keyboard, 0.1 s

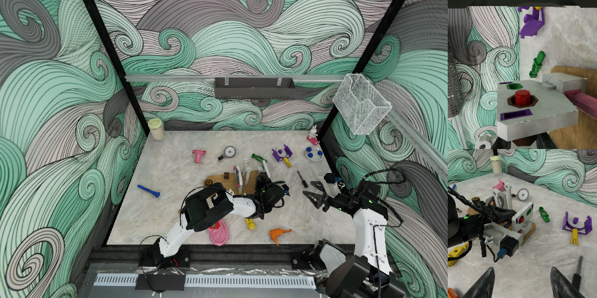R 347 667 357, -65 36 67, 72 0 70, 59. L 184 763 475, 10 25 96, 3 97 -25, 27. Camera 861, 0 76 65, 100 0 0

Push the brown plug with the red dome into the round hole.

L> d1 x27
